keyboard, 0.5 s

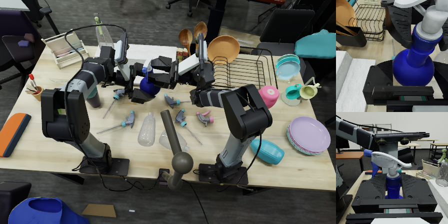R -66 543 486, -98 -21 7, 7 -2 100, 33. L -54 645 487, 92 40 4, 2 5 -100, 84. Camera 849, 1 87 49, 100 -1 0

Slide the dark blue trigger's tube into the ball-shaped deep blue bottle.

R> d1 r1 w2 i1 e6 l1 x33 L> a5 w5 q14 x39
